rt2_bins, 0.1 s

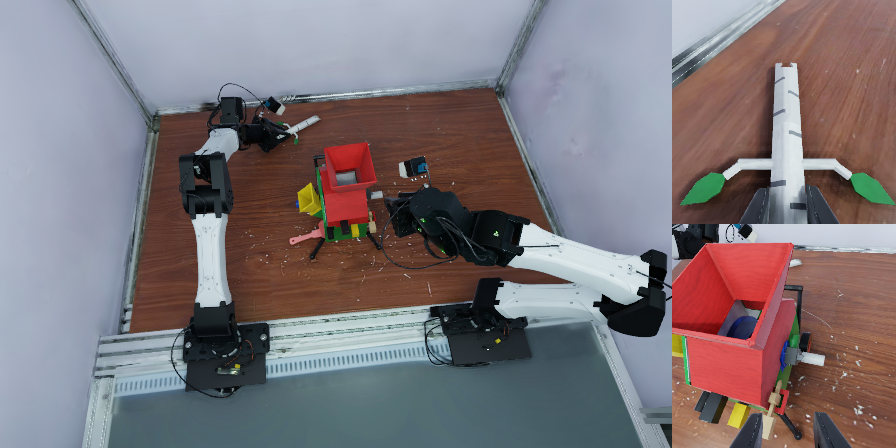R 204 -103 242, 78 35 -52, 31 -94 -16, 28. L 609 152 16, 41 -75 -53, -87 -50 4, 19. Camera -199 45 936, 46 -2 -89, -9 -100 -2

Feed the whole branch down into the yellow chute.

0 132 127 138 122 120 136 172 122 125 146 123 130 125 255
